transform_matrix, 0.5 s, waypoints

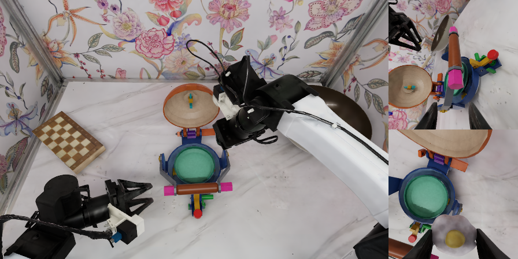R 339 -90 199, 31 16 -94, 42 -91 -2, 54. L 206 116 142, 41 -87 -27, -57 -1 -82, 39. Camera 8 8 696, 58 -1 -81, 0 -100 1
right matrix: 0.854 0.421 0.307 0.339 0.388 -0.907 0.164 -0.090 0.348 -0.021 -0.937 0.199; gripper: 0.054
left matrix: -0.714 -0.568 0.410 0.206 -0.492 -0.010 -0.871 0.116 0.499 -0.823 -0.272 0.142; gripper: 0.039

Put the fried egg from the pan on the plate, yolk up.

right matrix: 0.834 0.492 0.250 0.329 0.471 -0.870 0.142 -0.018 0.287 -0.001 -0.958 0.147; gripper: 0.050
left matrix: -0.710 -0.571 0.413 0.206 -0.497 -0.010 -0.868 0.116 0.499 -0.821 -0.276 0.142; gripper: 0.040
